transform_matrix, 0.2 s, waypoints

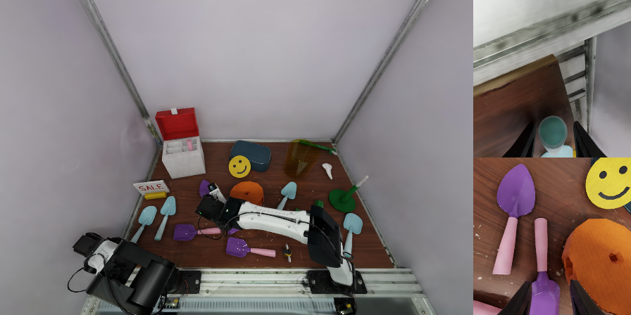R 261 119 108, 62 7 -79, 40 -88 24, 37. L 113 517 21, 31 23 -92, 25 92 31, 43. Camera -49 63 800, 64 1 -77, 0 -100 -1
right matrix: 0.679 0.400 0.616 0.261 0.461 -0.885 0.067 0.119 0.572 0.238 -0.785 0.108; gripper: 0.037
left matrix: -0.919 0.249 0.307 0.113 0.326 0.916 0.233 0.517 -0.223 0.314 -0.923 0.021; gripper: 0.043

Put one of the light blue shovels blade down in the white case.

right matrix: 0.679 0.400 0.616 0.261 0.461 -0.885 0.067 0.118 0.572 0.239 -0.785 0.108; gripper: 0.038
left matrix: -0.920 0.240 0.310 0.116 0.318 0.919 0.231 0.516 -0.229 0.311 -0.922 0.020
